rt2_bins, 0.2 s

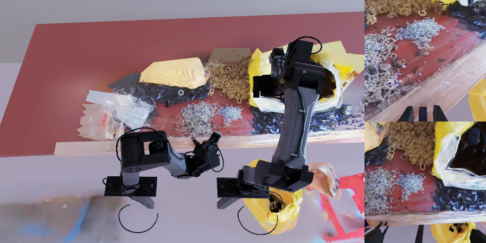R 276 -274 306, 48 -1 -88, 0 -100 1, 92. L 181 -114 34, 76 -47 -44, -54 -84 -4, 23. Camera -179 13 939, 46 1 -89, 1 -100 0

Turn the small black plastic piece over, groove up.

0 128 128 128 128 128 128 0 128 128 125 128 128 128 193
